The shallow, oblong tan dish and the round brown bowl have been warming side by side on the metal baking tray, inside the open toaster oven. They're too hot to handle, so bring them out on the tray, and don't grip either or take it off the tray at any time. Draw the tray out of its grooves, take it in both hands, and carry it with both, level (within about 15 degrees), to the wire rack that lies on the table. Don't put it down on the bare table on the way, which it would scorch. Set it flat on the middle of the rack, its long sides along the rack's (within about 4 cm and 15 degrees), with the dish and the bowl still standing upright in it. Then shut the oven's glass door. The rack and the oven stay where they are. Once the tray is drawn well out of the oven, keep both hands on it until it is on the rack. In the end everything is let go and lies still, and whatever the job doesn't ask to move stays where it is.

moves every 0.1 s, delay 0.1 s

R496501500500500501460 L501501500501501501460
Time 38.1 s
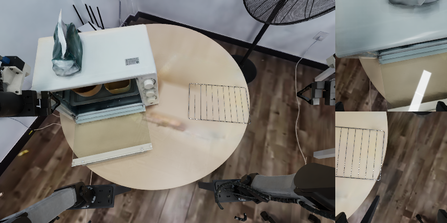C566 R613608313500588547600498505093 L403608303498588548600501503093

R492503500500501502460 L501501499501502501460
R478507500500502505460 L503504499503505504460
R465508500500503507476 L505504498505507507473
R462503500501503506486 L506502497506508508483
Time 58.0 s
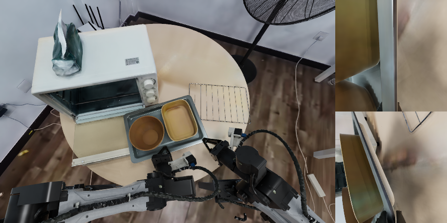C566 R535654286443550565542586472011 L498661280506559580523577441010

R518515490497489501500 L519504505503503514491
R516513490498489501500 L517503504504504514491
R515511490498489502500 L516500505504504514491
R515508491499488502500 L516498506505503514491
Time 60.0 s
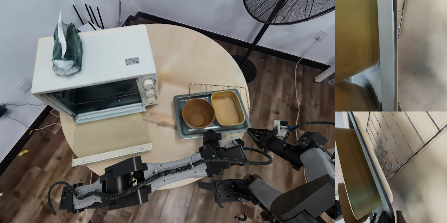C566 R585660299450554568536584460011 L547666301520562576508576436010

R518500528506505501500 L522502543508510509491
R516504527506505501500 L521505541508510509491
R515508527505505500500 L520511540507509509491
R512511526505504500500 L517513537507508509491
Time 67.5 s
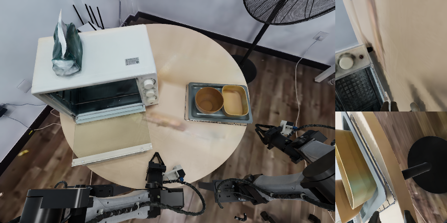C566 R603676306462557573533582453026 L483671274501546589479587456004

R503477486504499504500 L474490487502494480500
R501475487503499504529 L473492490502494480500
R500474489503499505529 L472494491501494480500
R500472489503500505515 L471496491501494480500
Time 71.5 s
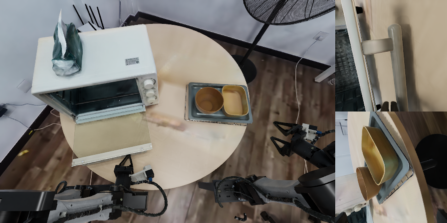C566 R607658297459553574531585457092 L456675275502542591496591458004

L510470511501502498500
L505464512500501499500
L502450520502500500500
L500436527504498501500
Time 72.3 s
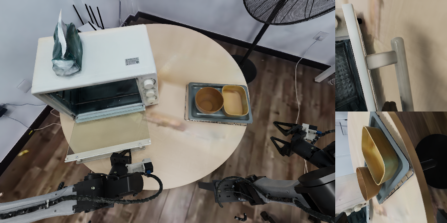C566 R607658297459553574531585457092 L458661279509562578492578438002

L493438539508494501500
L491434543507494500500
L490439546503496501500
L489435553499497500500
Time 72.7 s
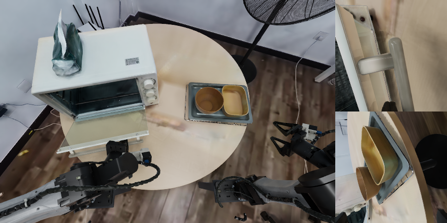C566 R607658297459553574531584456092 L456648287508568573492573433002

L488438559499497501500
L489446559496500502500
L490456556496502502500
L492461553496503502500
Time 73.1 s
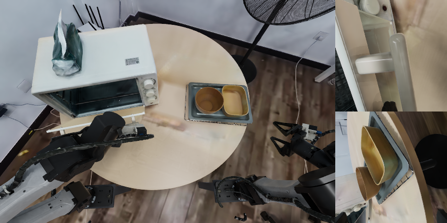C566 R607658297459553574531584456092 L452634303505576565495565424002

L495472540499503502500
L496477537500503502500
L496480537500504501500
L496480541501503501500
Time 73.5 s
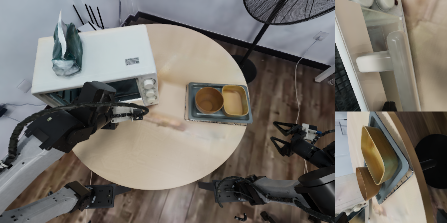C566 R607658297459553574531584456092 L450629311506582558494558419002

L496481541502502501500
L496484538504502501500
L496485540507502501500
L495485543509501502505
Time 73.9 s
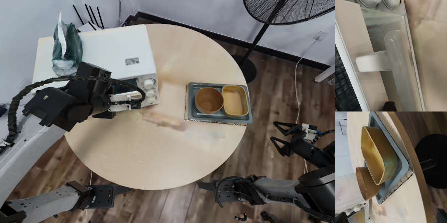C566 R607658297459553574531584456092 L449628317507585552493552415001

L495486546510500502505
L495487545511500502505
L495489543511499502506
L496489540512500503506
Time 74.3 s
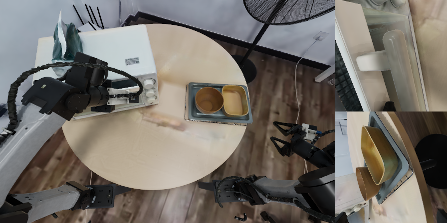C566 R607658297459553574531584456092 L448627320509586550494550414000

L496489538512500503506
L497490536513500504506
L497490536513500504506
L497486533513500504506
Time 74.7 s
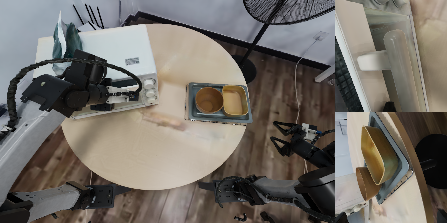C566 R607658297459553574531584456092 L448626321509587549494550414000

L497483530513500504506
L497471520513500504506
L497460510513500504506
L498452496513499503505
L501450483512499501505
L500458477510498500505
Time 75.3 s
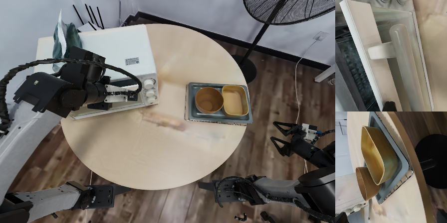C566 R607658297459553574531584456092 L447618319505583555490555417001

L502470474506498499505
L501482479503497499500
L501488485502497499500
L502488489502497498500
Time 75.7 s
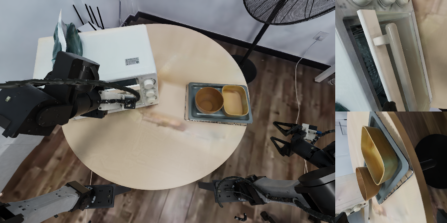C566 R607658297459553574531584456092 L449612311505582557488557419002

L502488492503497497540
L502487493504497497540
L502487494504497497540
L503488494504498497540
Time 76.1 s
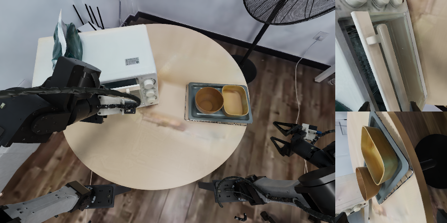C566 R607658297459553574531584456092 L449611307505582557489557419051

L503489495503498497540
L502490497503498497523
L502491500503498497508
L502491502503498497500
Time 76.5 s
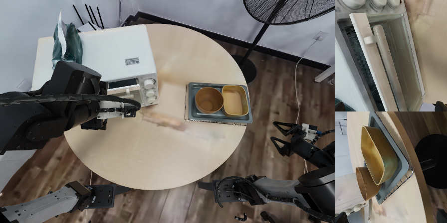C566 R607658297459553574531584456092 L449611305505582557489557418092

L502491503504498497500
L502491503504498497500
L503491503504498497500
L503491504503499497500
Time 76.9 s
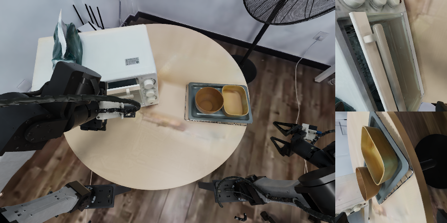C566 R607658297459553574531584456092 L449611304504582557490557419092

L503492504503499498500
L502494504503500498500
L502498503
L501500502
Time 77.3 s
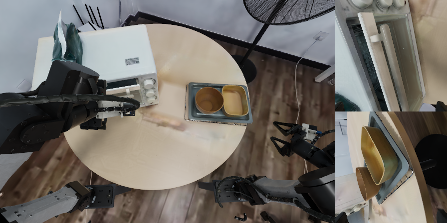C566 R607658297459553574531584456092 L449608305506580559492560420092

hold
hold
L500502499
L500502499
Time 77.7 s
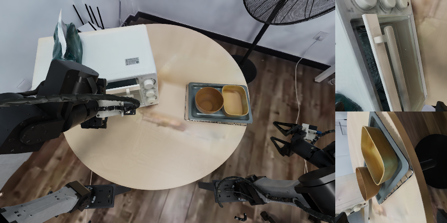C566 R607658297459553574531584456092 L450608306506580560492561421092

L500503499
L499503499
L500502499
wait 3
L500503500499500500460
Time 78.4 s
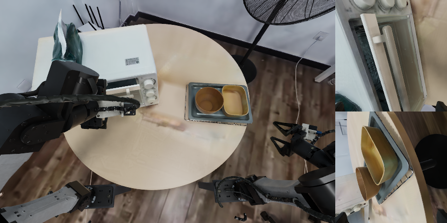C566 R607658297459553574531584456092 L450609306506580560492560421092

L500507500499500500460
L501517501499500500460
L502524501500500500460
L504528503501500500462
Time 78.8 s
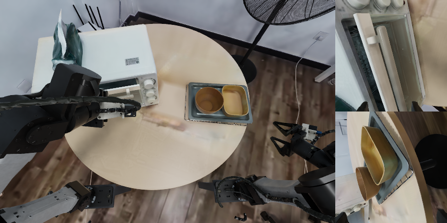C566 R607658297459553574531584456092 L449614305505581558491558419025

L505527505502500499481
L505526509503500498500
L505525511503500498500
L503519517503500498505
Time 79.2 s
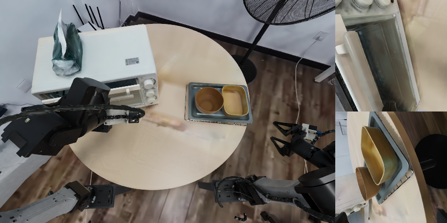C566 R607658297459553574531584456092 L449625305504582557490557418002

L501513522504500497505
L499505526503499497500
L500504526
L502503523
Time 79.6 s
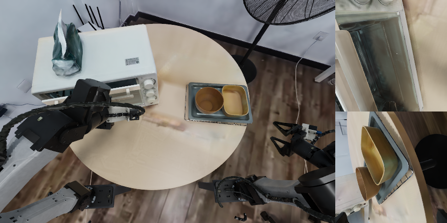C566 R607658297459553574531584456092 L448628311503581559492559420002

L502499521
L503495520502502498500
L502492522503502498500
L501491525504501498500
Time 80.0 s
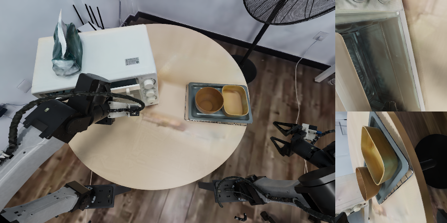C566 R607658297459553574531584456092 L448631314505583556490556418002

L499490528505500498500
L500490525505499498500
L500489523506499498500
L501489519506499499500
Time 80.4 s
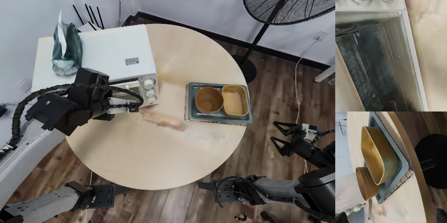C566 R607658297459553574531584456092 L447631317505583555490555417002

L502489517506499498500
L502489516505499498500
L502489516505499498500
L502489515505499498500
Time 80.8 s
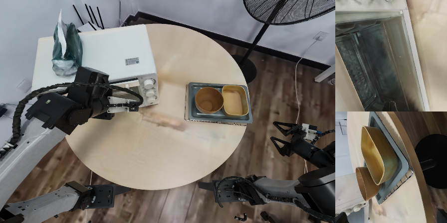C566 R607658297459553574531584456092 L447631318505583555490555417002

L503490511505499499500
L504491503505499499500
L505491499505499499500
L506491492505499499500
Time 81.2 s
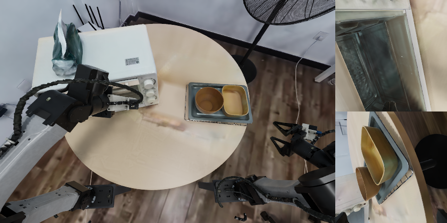C566 R607658297459553574531584456092 L447631319505583555490556418002

L506491485505499499500
L505488474503499499500
L503490463
L502483459496498501500
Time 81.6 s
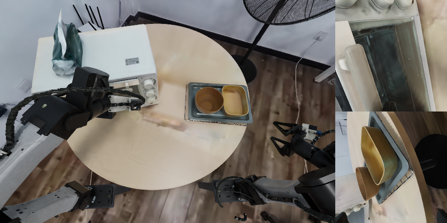C566 R607658297459553574531584456092 L451623316509577563491564424002

L499476458494497502500
L495474466493496503540
L491478471493496504540
L488496476492496505540
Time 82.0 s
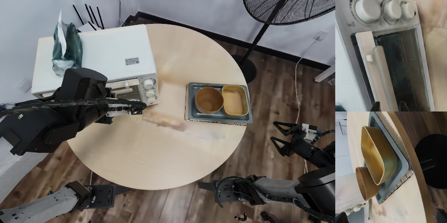C566 R607658297459553574531584456092 L454610309511575566493566426041

L489510480490497506540
L490518484490498506540
L492516486492499505523
L493513488493499504509
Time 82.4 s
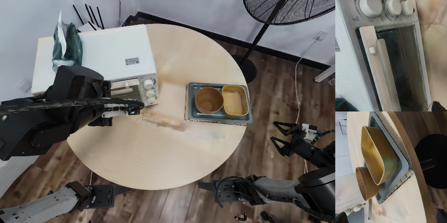C566 R607658297459553574531584456092 L453610308509577564493564424091

L494512488493499504500
L494511489494499504500
L496508491496499503500
L497506495497500502500
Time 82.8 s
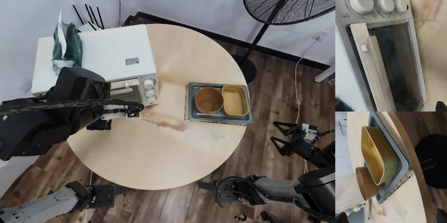C566 R607658297459553574531584456092 L451612305506579561492561421093

L498504497
L499503499
L500502500
hold
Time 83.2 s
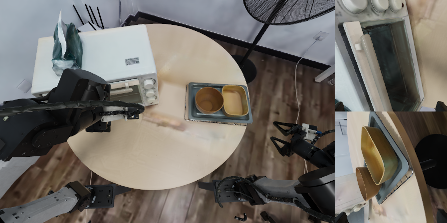C566 R607658297459553574531584456092 L451613304505580559492560420093

hold
hold
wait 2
R497500501500499500460
R494500501499498499460
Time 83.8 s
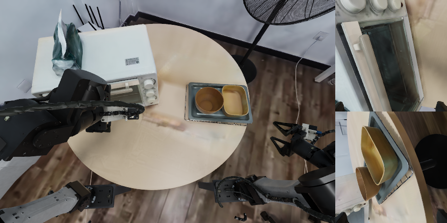C566 R607658297459553574531584456074 L451613304505580559491559420093

R482501504498493495460
R472502507496488492460
R460503509494483488461
R456505508492482486481
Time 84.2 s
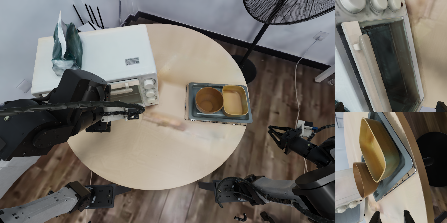C566 R601658300455557568542581459008 L451613304505580559491559420093

R456508506491482486500
R459510505491482485500
R461511505491483485500
R461512505491483485500
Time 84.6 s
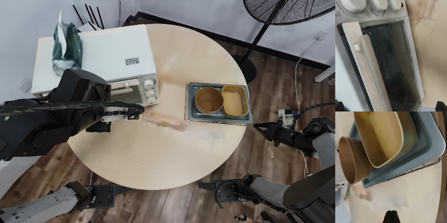C566 R586658303449569552562571467002 L451613305505580559491560420093

R461511505492483484500
R461510505493484483500
R463508505494484483500
R464506507495485482500
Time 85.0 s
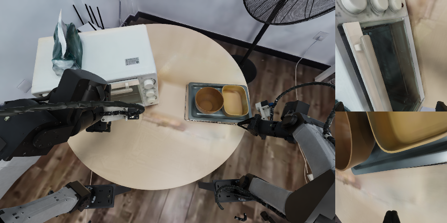C566 R570662305449579533578559479002 L451613305505580559491560420093

R479502507497492486500
R479501508498492486500
R476503509497491486500
R477503508498491488500
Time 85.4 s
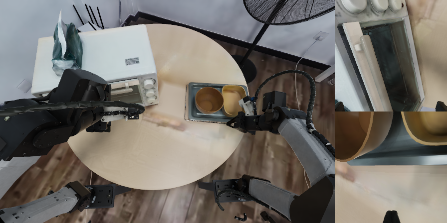C566 R560662306455587522587548490002 L451613305505580559491560420093

R474504508498491487500
R473504507498491485500
R476503507499492487500
R473503507499491487500
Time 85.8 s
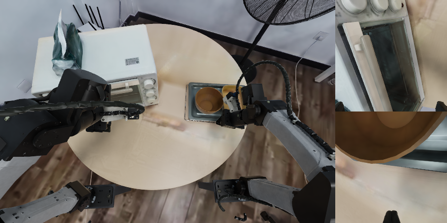C566 R548663308463592513593537504002 L451613305505580559491560420093

R473504506499491485500
R475504506499491487500
R472505505499490486500
R473506505499490485500
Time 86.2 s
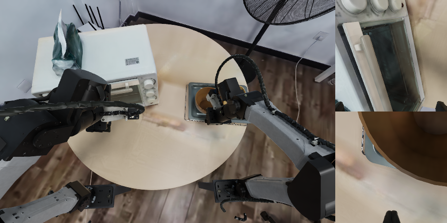C566 R539664309472596508595527515002 L451613305505580559491560420093

R476505505499492486500
R473508505499490486500
R476509506499490485500
R479509507499491486500
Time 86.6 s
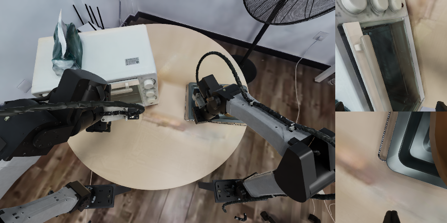C566 R528666312483598503595516528002 L451613305505580559491560420093

R480510505499491487500
R487509504500493488500
R489509505500494490500
R492508504500494491500
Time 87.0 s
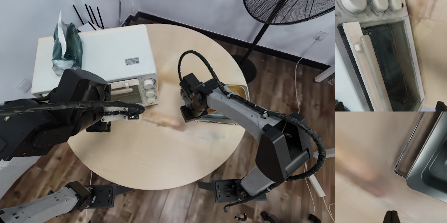C566 R520669314491600500593508537002 L451613305505580559491560420093

R494507504500494492500
R495505503500495493500
R497504501500496494500
R498504500500496494500
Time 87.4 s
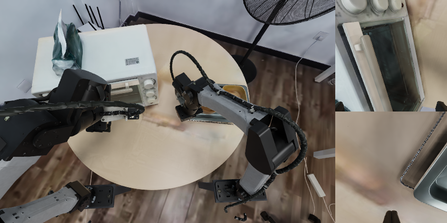C566 R518671316495600499591505540002 L451613305505580559491560420093

R498505501500496494500
R496506502500496494500
R497506502500496494500
R499505500500496495500
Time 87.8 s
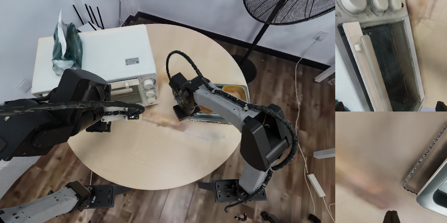C566 R516672317498600499590503543002 L451613305505580559491560420093

R501502499500497496500
R502501499500498497500
R501501499501499497500
R501502499501499497500
